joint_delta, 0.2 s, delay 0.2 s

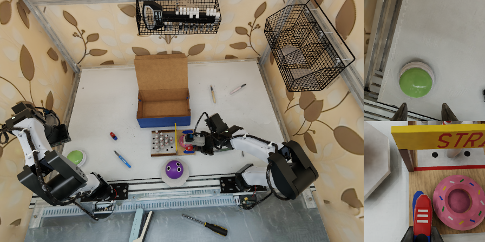R joints 31 71 29 -22 -31 -49, 168 -102 44, 4 64 -77, 100 -6 0, 17. L joints 40 76 65 -69 4 20, 198 456 144, 16 6 -99, 34 -94 0, 38. Camera -141 -33 889, 48 -2 -88, -6 -100 -1

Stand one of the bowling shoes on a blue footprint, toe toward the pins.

R502504496529455495493 L500500500500500500501
